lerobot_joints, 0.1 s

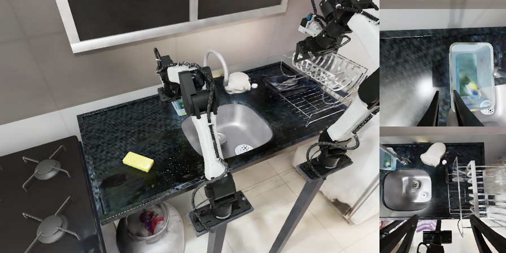R joints -13 77 99 -83 -5 -10, 277 -278 313, 48 -1 -88, -2 -100 0, 94. L joints -3 128 105 -40 6 -2, 540 182 73, 45 -13 -89, -7 -99 11, 25. Camera -346 503 794, 66 -31 -69, -42 -91 0
{"right_j1.pos": -12.9, "right_j2.pos": 77.3, "right_j3.pos": 98.6, "right_j4.pos": -83.5, "right_j5.pos": -5.4, "right_j6.pos": -10.4, "right_grip.pos": 100, "left_j1.pos": -3.2, "left_j2.pos": 128.2, "left_j3.pos": 104.8, "left_j4.pos": -39.5, "left_j5.pos": 5.9, "left_j6.pos": -1.9, "left_grip.pos": 27}

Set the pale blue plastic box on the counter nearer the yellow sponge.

{"right_j1.pos": -12.9, "right_j2.pos": 77.3, "right_j3.pos": 98.6, "right_j4.pos": -83.5, "right_j5.pos": -5.4, "right_j6.pos": -10.4, "right_grip.pos": 100, "left_j1.pos": -3.6, "left_j2.pos": 129.0, "left_j3.pos": 105.8, "left_j4.pos": -37.8, "left_j5.pos": 6.7, "left_j6.pos": -2.3, "left_grip.pos": 26}
